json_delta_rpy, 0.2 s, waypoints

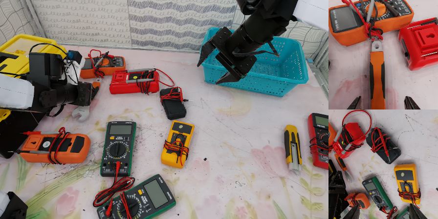R 362 -86 217, 23 42 -88, -44 -76 -48, 59. L 417 283 62, 76 -12 -63, -14 -99 2, 51. Camera -71 -1 560, 66 4 -75, 8 -100 1

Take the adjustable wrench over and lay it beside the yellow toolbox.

{"right": {"position": {"x": -0.1, "y": 0.1, "z": 0.1}, "grip": 0.65}, "left": {"position": {"x": 4.8, "y": -3.1, "z": 24.0}, "rotation": {"roll": 0.5, "pitch": -1.5, "yaw": 0.5}}}
